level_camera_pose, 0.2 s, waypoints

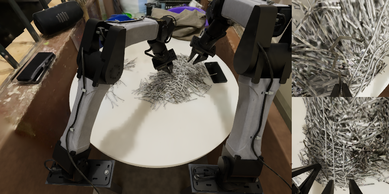R 193 430 520, -32 94 10, 90 33 -29, 23. L 101 483 512, 41 91 5, 90 -41 15, 6. Camera 549, -2 80 60, 100 3 0
R548608380468594510590533471023 L525621378541591505590459515006

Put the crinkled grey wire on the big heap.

R548608380468594509590533471024 L525620378541591505590459514001
